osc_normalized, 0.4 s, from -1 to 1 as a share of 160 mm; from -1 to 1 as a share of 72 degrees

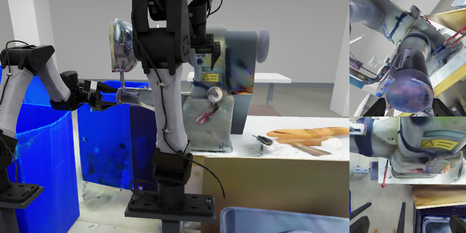R 276 -273 317, 48 -1 -88, 1 -100 2, 92. L 439 54 174, 4 -100 -1, -60 -2 -80, 55. Camera -513 -294 391, 95 10 -29, 11 -99 0

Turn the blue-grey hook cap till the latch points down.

[0.000, 0.000, 0.000, 0.000, 0.000, 0.000, -1.00, -0.006, 0.002, 0.003, -0.019, 0.531, 0.003, -0.17]
